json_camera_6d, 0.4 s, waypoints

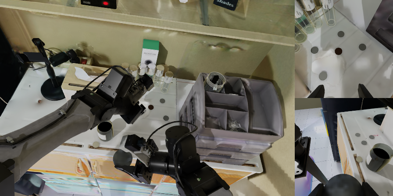R -70 168 571, -91 0 41, 26 -77 58, 53. L -31 29 687, 43 7 90, 66 65 -37, 49. Camera 698, 12 -55 -82
{"right": {"position": [-0.070, 0.168, 0.571], "rotation": [-0.314, -0.636, -0.705, 0.256, -0.772, 0.582], "gripper": 0.053}, "left": {"position": [-0.031, 0.029, 0.687], "rotation": [0.609, -0.757, -0.234, 0.663, 0.649, -0.373], "gripper": 0.049}}

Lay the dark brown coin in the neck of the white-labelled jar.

{"right": {"position": [-0.070, 0.168, 0.571], "rotation": [-0.313, -0.635, -0.706, 0.255, -0.772, 0.582], "gripper": 0.013}, "left": {"position": [0.011, 0.003, 0.746], "rotation": [0.495, -0.856, -0.151, 0.827, 0.517, -0.220], "gripper": 0.042}}
